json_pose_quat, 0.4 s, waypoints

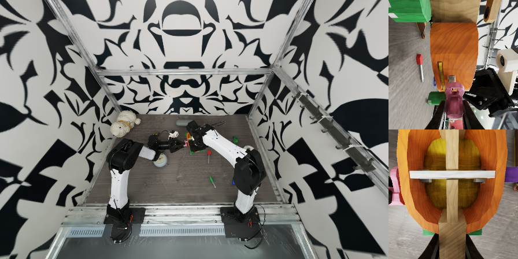R 338 -82 129, 25 6 -97, 27 -96 1, 26. L 372 6 114, 2 -100 1, 0 1 100, 19. Camera -54 -57 801, 63 -1 -78, -1 -100 1
{"right": {"position": [0.338, -0.082, 0.129], "rotation": [0.014, -0.982, -0.138, -0.130], "gripper": 0.026}, "left": {"position": [0.372, 0.006, 0.114], "rotation": [0.712, 0.702, 0.006, 0.006], "gripper": 0.019}}

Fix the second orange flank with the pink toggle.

{"right": {"position": [0.338, -0.081, 0.129], "rotation": [0.017, -0.982, -0.140, -0.128], "gripper": 0.000}, "left": {"position": [0.373, 0.002, 0.112], "rotation": [0.709, 0.705, 0.003, 0.003], "gripper": 0.000}}
